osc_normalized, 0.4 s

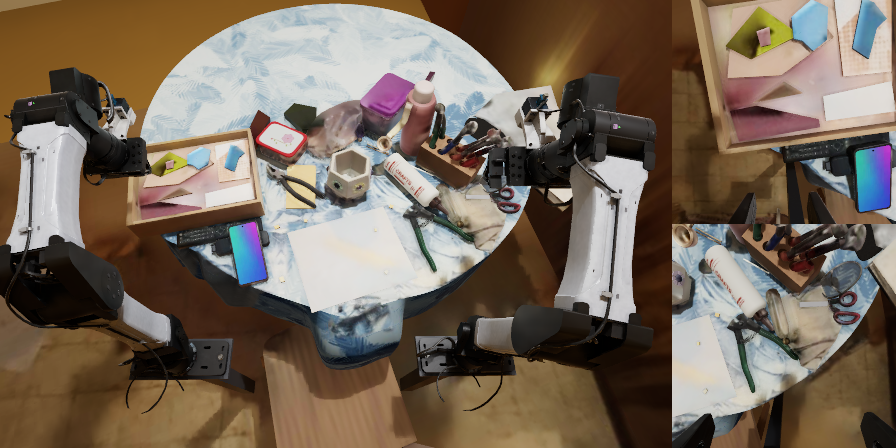R 274 -355 301, 44 2 -90, 0 -100 -2, 95. L 335 378 241, 32 1 -95, 7 -100 1, 33. Camera -127 -16 857, 48 -1 -88, -1 -100 1

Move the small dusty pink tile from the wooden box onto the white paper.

[0.000, 0.000, 0.000, 0.000, 0.000, 0.000, -1.00, 0.442, 0.144, -0.397, -0.018, 0.165, 0.094, 0.31]
